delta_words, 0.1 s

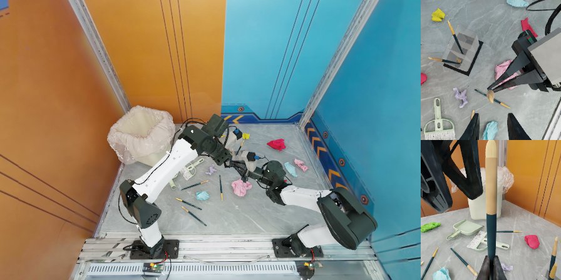R 96 668 427, -88 1 48, 48 1 88, 6. L 64 596 414, 48 84 27, 51 -1 -86, 30. Camera 867, 0 76 65, 100 1 0

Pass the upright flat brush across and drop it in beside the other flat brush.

R down 2 tipnear 1 close 6 L right 22 down 10 away 16 ccw 1 open 1
